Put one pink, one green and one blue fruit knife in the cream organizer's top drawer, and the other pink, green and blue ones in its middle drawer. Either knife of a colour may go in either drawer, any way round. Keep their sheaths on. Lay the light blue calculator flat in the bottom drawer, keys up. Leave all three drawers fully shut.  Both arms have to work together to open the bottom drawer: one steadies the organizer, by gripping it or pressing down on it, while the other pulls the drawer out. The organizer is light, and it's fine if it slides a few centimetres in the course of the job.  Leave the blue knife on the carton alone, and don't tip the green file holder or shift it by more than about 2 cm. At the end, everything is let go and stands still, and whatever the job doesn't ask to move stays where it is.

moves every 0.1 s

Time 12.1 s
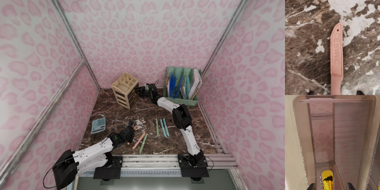C550 R479671405415518549515598490035 L471709319518584551594502465047

R487508505 L510519515504500496500
R488508504 L511519516505499496500
R490507504498501499465 L506523512503499497500
R491507502499501499465 L503522508
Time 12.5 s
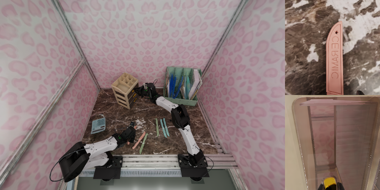C550 R477670407415518549515598490014 L473719321518584551594501465047

R493507499499499499486 L502514509504499498500
R495506499499498499488 L502511509505499498500
R495504498500498500488 L500511505503499500500
R496503497500498500488 L496513500
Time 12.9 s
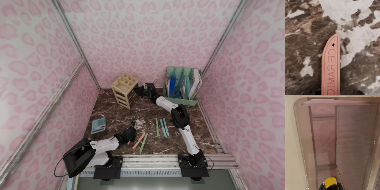C550 R477670407415518549515598490013 L476720325522579557594498466047

R497502497 L492514496498499503460
R498501497 L490514493497499504460
R505499492502498501490 L493510492496500503473
R512495488503497501490 L494507493495500503482
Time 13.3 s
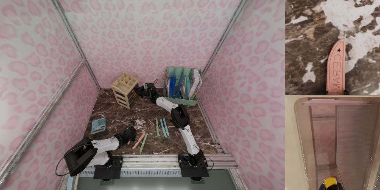C550 R477670407415517550514599492013 L476720326521578559594500467019

R524495481503497501490 L494507492495500503482
R532495475501496500490 L494507492495500503482
R523495478501496499490 L494508492495500503490
R523495477501495499490 L495501493496500503490
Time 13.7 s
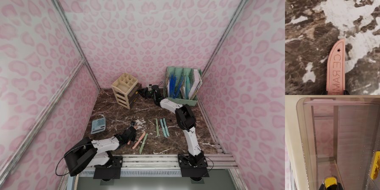C550 R486670402415516550514599492013 L476720326521578559594500467019

R527495476501496499490 L496494494496500503490
R524495477501496499490 L497494495496500502490
R524495477501495499490 L498479497496500501490
R525495478501496499490 L499466498
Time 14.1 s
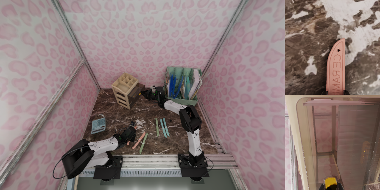C550 R494670397415516550514599492013 L475717325521580557594500466018

R521495478501496499490 L500465499
R517495481501495499490 L498464503
R512495484501496499490 L493469503496500503490
R511495484501496499490 L492466506495500503490
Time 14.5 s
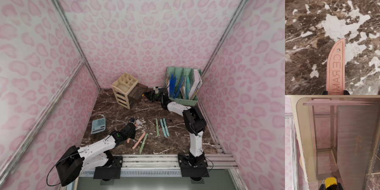C550 R500670394415516550514599492013 L476705327523579557594497466018

R509495485501496499490 L494460512496500503490
R505495487501496499490 L496460515496500504490
R503495489501496499490 L496468514495500505490
R501495490501496499522 L495471513495501504490
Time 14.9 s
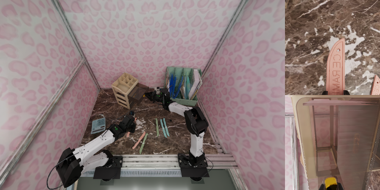C550 R502670392415516550514599492014 L477692334522579557595497468018

R500495490501496499522 L495470513495501504490
R500495491501496500518 L496464515496500503490
R501492493502497500500 L498473511497501502490
R500493496501499500500 L497473510497501502490
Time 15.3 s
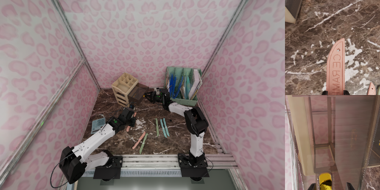C550 R502671391414517547514599491033 L477682339521579557595497469018

R500494498 L495474510497500502490
R499497500500501499500 L497464516
R500496500 L498471512
R500496500 L497471511
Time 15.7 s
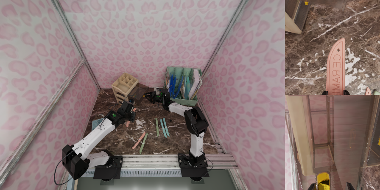C550 R502672391414518547515598490033 L477671345521579557595497470018

R501495501 L496473510497500502490
R501494501 L497465516497500501490
R501494501 L498472512
R504491498502500500500 L497473511498500501490
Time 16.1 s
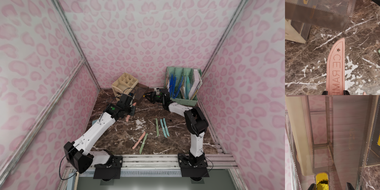C550 R502672391414518547515598490033 L477661350521579558595496471018

R508489496503499500500 L497474512497500502490
R510487493504498501500 L498468517497499501490
R516487486504499501500 L500470525498497499490
R522486482505499501500 L501476528497496498490
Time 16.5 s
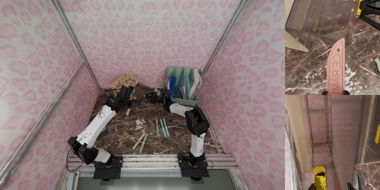C550 R504672389414518547515598490033 L478652357521578558596495472018

R521486483505499500500 L500486524496496499490
R512485479505501501500 L503494528497496498490
R502485474505503501500 L506498530499496497490
R497487469504505501500 L508497537501495495490
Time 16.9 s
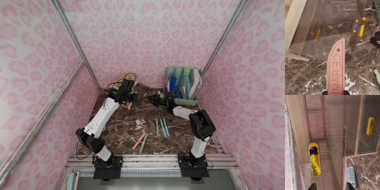C550 R510673383414519548516598488033 L480648367520579558597494475018

R495485477504505502500 L507497530501495496490
R509484484504508502500 L508497534503495495490
R526485490504511502500 L509498537503494494490
R537486489503513501500 L510499545504494493490
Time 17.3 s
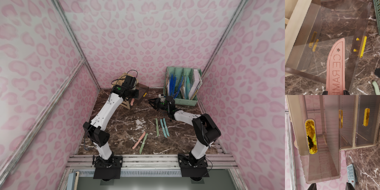C550 R511674374417520553516598487033 L483650378520578560597491479018

R531484494504511502500 L508500538503494494490
R534487495502511501500 L506505534501494496490
R537494492500511500500 L506506531500494496490
R543501487497512498500 L506508535499494496490
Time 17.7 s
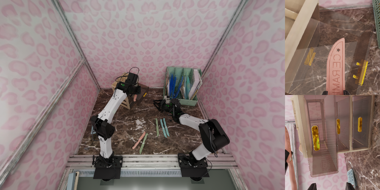C550 R520672372422520560514598486033 L486652388520576561598488482018

R535500490498510498500 L502510527497494497490
R535498490499510499500 L499511526497494499490
R538500489499510499500 L498509524498493500490
R545501486498512498500 L498507528500492500490
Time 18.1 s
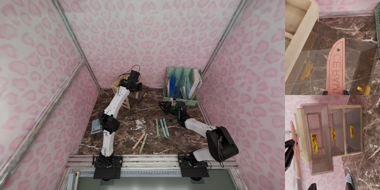C550 R533673368430523568514597482033 L489654399520576563598486487018

R533497491500509499500 L496507520499493500490
R531497488500507499500 L493509511498494501490
R532500484499506498500 L491507504497495501490
R537502480499506498500 L491504504498496501490
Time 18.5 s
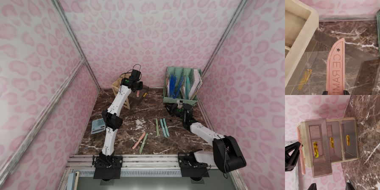C550 R545671364438523575512597480033 L490656403518576563598485489018

R539499481500507498500 L494503504499497500490
R539501482499507498500 L495505502498497500490
R540504482498508498500 L497506501498498500490
R541505481498508498500 L498504501
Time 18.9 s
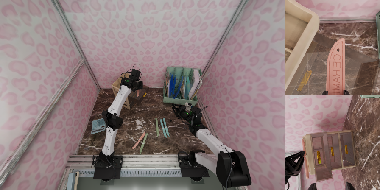C550 R559670360447522582510597480033 L490655403518575563598485490018

R540505481497508498500 L499502501500499500490
R540505481497508498500 L499500501
R539506482497508498500
R538507481497508498500 L499496500
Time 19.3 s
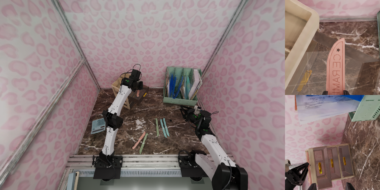C550 R574669356459523588509597478033 L490656403518576563598485490018

R537508481496508499500 L499496500
R533502483498506498500 L499496500
R528498486499505498500 L499496501
R521496488500503498500 L499496501
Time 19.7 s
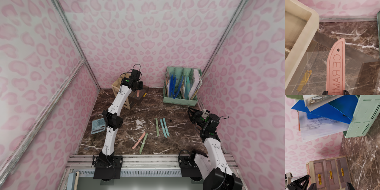C550 R586669352469525592507597476033 L490656403518576563598485490018

R516493491501501498500 L498496501
R513489493502500498500 L498497500
R507489496502499498500
R505488496502499498500
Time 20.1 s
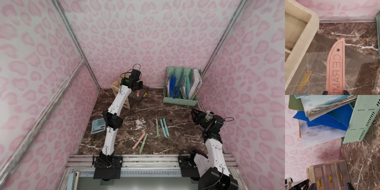C550 R592669350473526593506597475033 L490656403518575563598485490018

R504490496502499498500
R507491496502500497500
R505491497502500497500
R503493499
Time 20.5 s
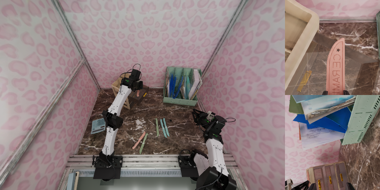C550 R594669349474526593505596474033 L490656403518575563598485490018

R502495500501500498500
R502498501
R502498501
R502498501
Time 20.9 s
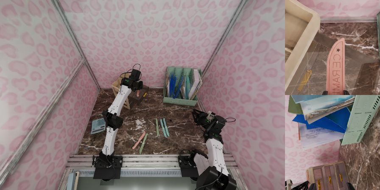C550 R594670349474527593505596474033 L490656403518575563598485490018

R502496501
R502496501
R502496501
R502496501
R502495501
R501495501
R501495501
R502495501
R502495501
R502495501
R502495501
R501495501
R501495501 L501500500506499502490
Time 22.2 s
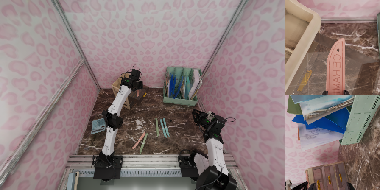C550 R594670349474527593506596474034 L489656403517575564598485491018

R501495501 L501500500512498504490
R501496501 L501507500512498504490
R501496500 L505501506514499501490
R501496500 L509507512510501497490
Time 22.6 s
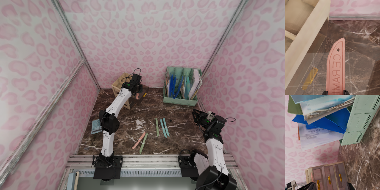C550 R594670349474527593506596474034 L488663402512574566599490494018

R501496500 L508521511503502496490
R501496501 L507525508499502496490
R500496501 L507523503494502496490
R500496501 L505523501490502498490
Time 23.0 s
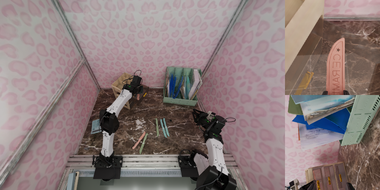C550 R594670349474527593506596474034 L489666403514573567599488492018

R500496500 L503527501487502499490
R500496500 L501531499486501500490
R500496500 L500530496487501500514
R500496500 L500525494489501500512
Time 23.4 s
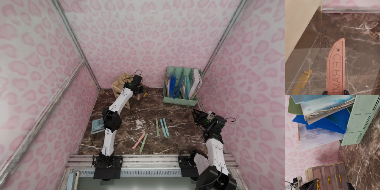C550 R594670349474527593506596474034 L490671404515579560599487493024

R500496500 L501518495493502500511
R500496500 L502515496495502501500
R500496500 L501509499498501501500
R500497501 L500504500500501502500
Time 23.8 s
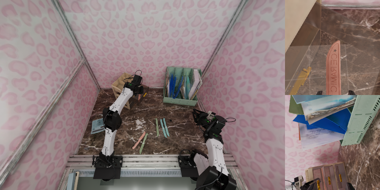C550 R594669349474526593507597475034 L490672403515580558599487493030

R500498501 L500494500504501502500
L500485500507501503500
L502463499512500502500
L502442497517500500500
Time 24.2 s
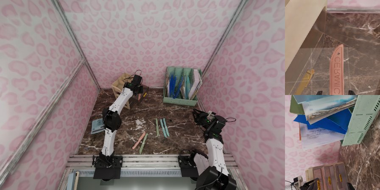C550 R594669349474526593507597475034 L489669404512578562599489494030

L508437482514499500515
L513440468510498500515
L519456459504498502508
L521473455499497503500
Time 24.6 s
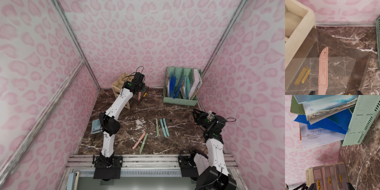C550 R594669349475526593507597475034 L494652396513570570599489493044

L518486457496497504500
L514501457493496505500
L511510457493496506500
L510514457493496506500
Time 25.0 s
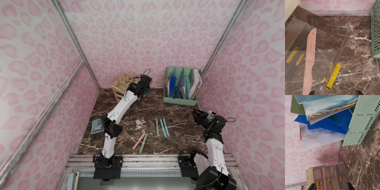C550 R594669349475526593507597475034 L502651384509574567600493494044

L514517458496496504500
L518518461499496502500
L517517468501496500500
L517516472502496499500
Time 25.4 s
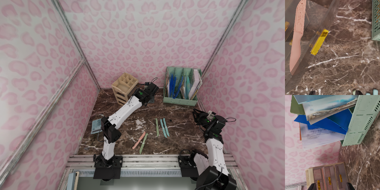C550 R594669349475526593507597475034 L508658372506577563600496495044

L515517474502496498500
L514521471502496499500
L510514478502496499500
L510515478502497499500
